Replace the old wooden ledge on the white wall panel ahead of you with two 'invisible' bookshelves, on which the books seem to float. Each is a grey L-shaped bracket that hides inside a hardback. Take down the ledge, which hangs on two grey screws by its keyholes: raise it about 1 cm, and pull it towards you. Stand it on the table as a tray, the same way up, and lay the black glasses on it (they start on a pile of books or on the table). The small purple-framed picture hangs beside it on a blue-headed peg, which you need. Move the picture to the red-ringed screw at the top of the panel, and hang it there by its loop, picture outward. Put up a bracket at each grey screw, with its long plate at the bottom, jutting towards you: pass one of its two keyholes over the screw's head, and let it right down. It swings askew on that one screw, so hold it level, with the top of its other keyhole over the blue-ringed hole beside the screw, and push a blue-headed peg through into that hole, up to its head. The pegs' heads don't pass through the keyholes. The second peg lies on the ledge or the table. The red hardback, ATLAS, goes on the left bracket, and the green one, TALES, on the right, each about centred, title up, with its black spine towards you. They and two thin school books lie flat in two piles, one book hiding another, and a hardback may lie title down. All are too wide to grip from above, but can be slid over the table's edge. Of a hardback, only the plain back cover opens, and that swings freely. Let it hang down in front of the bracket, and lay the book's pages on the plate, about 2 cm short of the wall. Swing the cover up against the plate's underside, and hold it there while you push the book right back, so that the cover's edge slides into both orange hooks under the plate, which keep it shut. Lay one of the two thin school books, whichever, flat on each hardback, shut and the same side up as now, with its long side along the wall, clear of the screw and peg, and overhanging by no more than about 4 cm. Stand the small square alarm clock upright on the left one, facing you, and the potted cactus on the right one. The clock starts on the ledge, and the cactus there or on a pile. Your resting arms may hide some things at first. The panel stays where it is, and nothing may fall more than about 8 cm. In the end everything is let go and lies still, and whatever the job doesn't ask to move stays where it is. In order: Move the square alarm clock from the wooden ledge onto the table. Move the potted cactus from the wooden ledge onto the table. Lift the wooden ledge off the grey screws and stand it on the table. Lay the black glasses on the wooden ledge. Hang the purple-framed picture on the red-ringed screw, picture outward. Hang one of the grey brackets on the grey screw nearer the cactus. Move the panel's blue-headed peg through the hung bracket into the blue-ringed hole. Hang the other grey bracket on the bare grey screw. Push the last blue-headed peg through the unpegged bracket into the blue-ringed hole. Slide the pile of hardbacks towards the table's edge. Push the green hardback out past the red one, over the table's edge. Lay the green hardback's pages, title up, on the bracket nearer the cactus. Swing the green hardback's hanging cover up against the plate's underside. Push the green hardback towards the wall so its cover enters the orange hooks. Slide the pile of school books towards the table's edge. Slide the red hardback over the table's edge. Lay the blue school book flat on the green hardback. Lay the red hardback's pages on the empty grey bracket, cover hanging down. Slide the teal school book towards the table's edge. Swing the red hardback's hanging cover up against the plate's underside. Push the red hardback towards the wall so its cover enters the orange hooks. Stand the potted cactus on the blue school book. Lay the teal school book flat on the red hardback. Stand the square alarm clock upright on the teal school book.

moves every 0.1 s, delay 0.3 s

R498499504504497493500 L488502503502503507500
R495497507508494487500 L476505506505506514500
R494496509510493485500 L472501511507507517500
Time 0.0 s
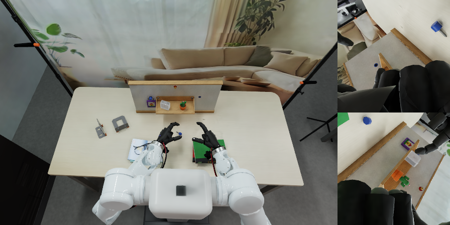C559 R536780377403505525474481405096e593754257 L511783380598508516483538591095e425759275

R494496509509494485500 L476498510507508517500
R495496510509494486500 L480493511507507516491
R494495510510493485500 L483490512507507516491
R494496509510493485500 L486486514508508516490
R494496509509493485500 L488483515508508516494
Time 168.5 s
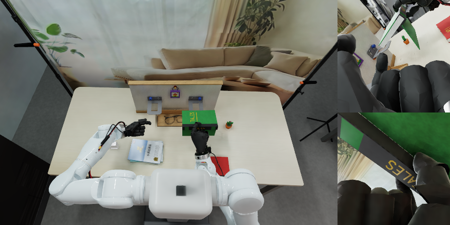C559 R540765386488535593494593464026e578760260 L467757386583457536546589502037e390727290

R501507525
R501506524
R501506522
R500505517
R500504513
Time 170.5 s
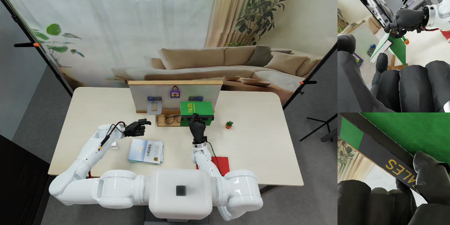C559 R538775404486531594492594468026e570766279 L467757386583457536546589502037e390727290

R501510499497500500490
R501508499
R501508499
R501508500
R501508500
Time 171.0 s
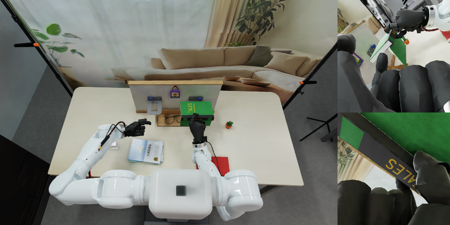C559 R539776404486531594491594467026e569766278 L467757386583457536546589502037e390727290

R501508499
R501507500
R501507500
R500507499
R500507500
R501507500
R501507499
R503505500498500500514
R506502500498500500509
R508503499498501500511
R508499500500501500509
R508499501501500500514
R508497501501500500511
R506498501501500500505
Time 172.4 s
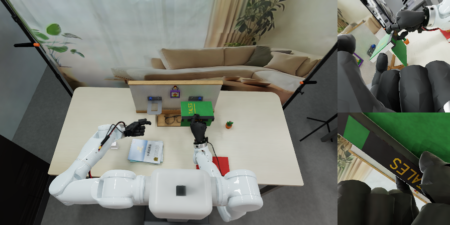C559 R541778404487534593491593464035e570766278 L467757386583457536546589502037e390727290

R505497502501500500510
R506498502501500500510
R508498503501500500512
R507498503501500500508
R504498503
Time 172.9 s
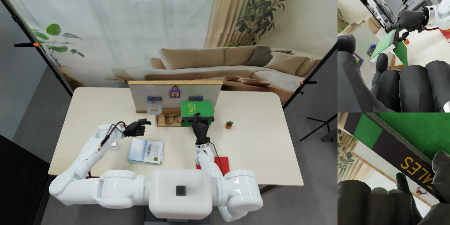C559 R544778404486534593491593465054e571766278 L467757386583457536546589502037e390727290

R501498502
R501497501
R501497501
R501497501
R500497501
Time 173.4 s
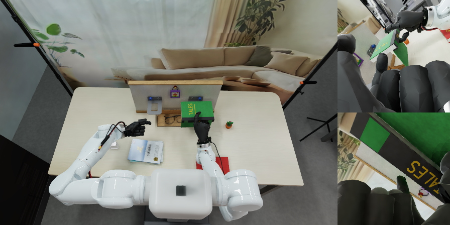C559 R545779405487534593491593465061e572765278 L467757386583457536546589502037e390727290

R500498501
hold
hold
hold
R501499488 L502501502493499501500
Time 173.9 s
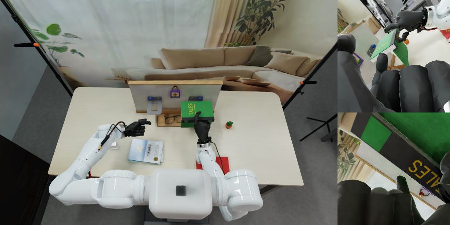C559 R545778405486533593491593465061e572765277 L467757386583457536546589502037e390727290

R502498475 L504502503485498503500
R505498467499498503500 L506503504484498505500
R506497465498497506500 L507506504486498507500
R505498474498495511500 L508511504487498510500
R503499482497492516500 L509515503487499511500e500494519
R502499488497492517500 L510518502488499512500e499491522
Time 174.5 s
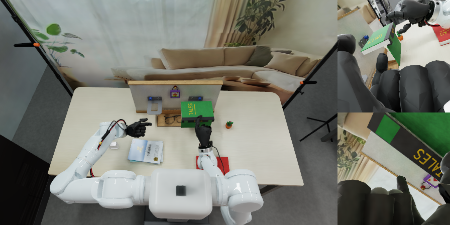C559 R547776394483533593487593465061e575764269 L468761387584473548540590482037e391727293

R501499489498493516500 L509522501489500515500
R500500491498494516500 L510521500489501515500
R500500492498494517500 L510520501490501514500
R498500493498494518500 L508520502491502515500e507493529
R497500494498494518500 L507520501491503515500e508489532
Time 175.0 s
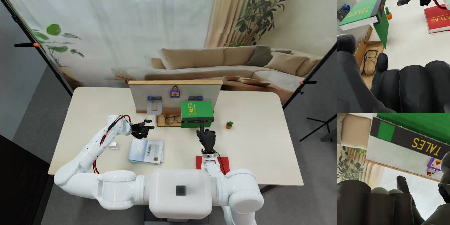C559 R548775388461528588465584458061e577762262 L473771388585505552518590462037e393727303

R497500495499495518500 L505519501491503516500
R498500495499496517500 L506518500491504516500
R497503496498495517500 L505515501493505515500
R498503496499495518500 L504514501493506515500
R498503497499496518500 L502513500494507516500e515480533
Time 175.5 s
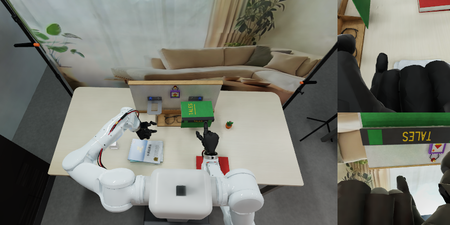C559 R547774385445513582444567452061e575761260 L477781388582537544492584446037e399725318

R498503498498496518500 L500512499495507517500e515476532
R498502498499495518500 L494512499498506518500
R498502497499495518500 L494512498501505518500
R499503498499495518500 L491512498505501516500
R499503498499495518500 L489511498509498514500
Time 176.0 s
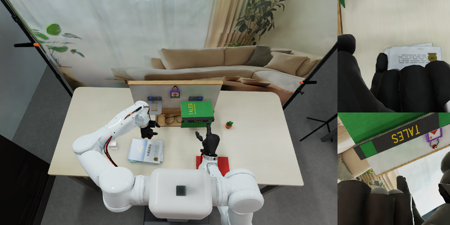C559 R547774384436493576430544445061e572762260 L478788387571563531462571441037e406719331

R500504499498495518500 L488512497511495512500
R500503499498495518500 L488512497512493510500
R500503498498495517500 L488512496512491508500e496494499
R500504498497495517500 L489513495512490507500e498494501
R501505498497495517500 L489514499512490506500
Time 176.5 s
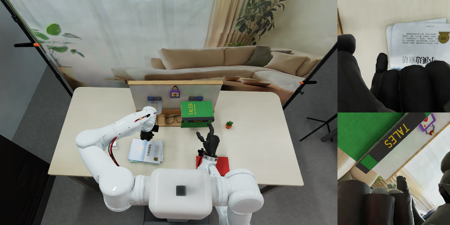C559 R547774383435472571424518437061e570762259 L472794388551572547448569450037e408716335

R501503498498495518500 L490516501511489505500
R501504498497495518500 L494522508506493503500
R500504497496494517500 L498526515502497502500e516499514
R500503497496494517500 L496516513e512490514
R500503497495494517500 L494503506
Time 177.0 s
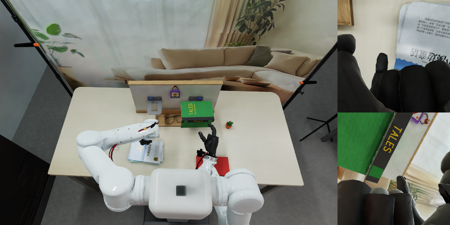C559 R549776383441454567429490430061e569762258 L468801389535565568450574455037e409716335

R499503497495494517505 L497499502
R498503497495494516505
R497504498493495516500 Le503487507
R497504498492495516500 Le504484509
R496503498492495516500 L497499502
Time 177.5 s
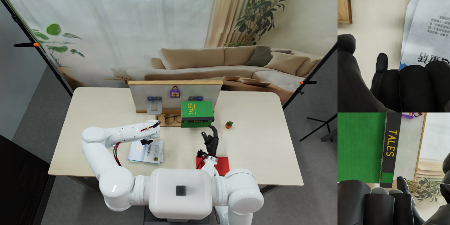C559 R550777382452442566444463426065e571760256 L467805392532564569450574455037e413715339

R495503498492495516500
R494503499491496515500
R493503499490497515500 Le505485508
R492502499489497515500 Le507483509
R491502500488497514500 L498499502
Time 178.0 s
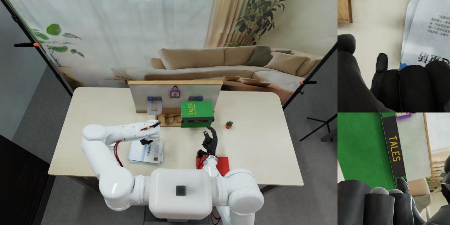C559 R549780383465440572465437431065e573759253 L467805392532564569450574455037e413712340

R490501501487499513500
R489501501487500513500
R488501502487500513500 Le506486507
R488501502486501512500e489502501 Le507485508
R488500503485502511500 L498499502
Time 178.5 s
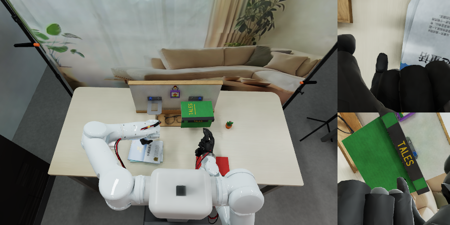C559 R545781383477451584486416447065e571758251 L467805392532565569450574455037e415708342

R485498504485502511500
R487497511487503509500
R489497516490504506500 Le506489505
R493496514494504504500 Le506487506
R495498511497503502500 L499499502
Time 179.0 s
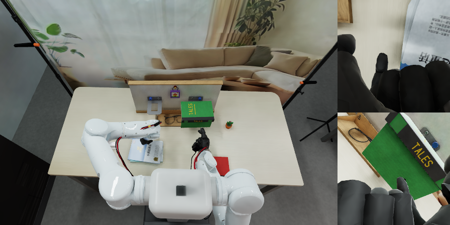C559 R539784385488474596502403474065e563759253 L467805392532565569450574455037e416705344

R497500510498502501500
R497501509498501500500
R498501508498502500500
R498500507 Le505490504
R498500507499501500500 Le505489504
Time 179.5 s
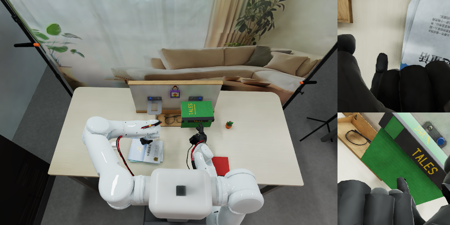C559 R537782391494480598503402480065e555762260 L467805392532565569450574455037e418703345

R499501507499502500500 L498499501
R499501505
R499501502
hold
hold
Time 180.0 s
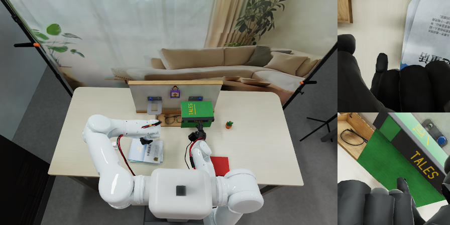C559 R537782395497482598503402482065e553763264 L467805392532564569450574455037e419701346

hold
hold
hold
R500501508498502499500
R500502516497503498500
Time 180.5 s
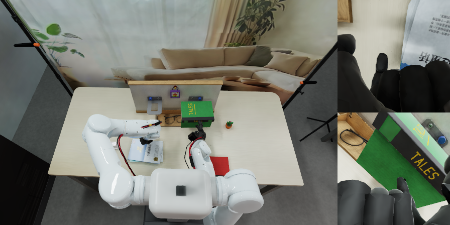C559 R537783395497482598503402482065e552763266 L467805392532564569450574455037e419701346

R499499519498502499500
R500500518499502499500
R500500518
R499500516e505503519
R499500510e508503513
R502498508499500500495
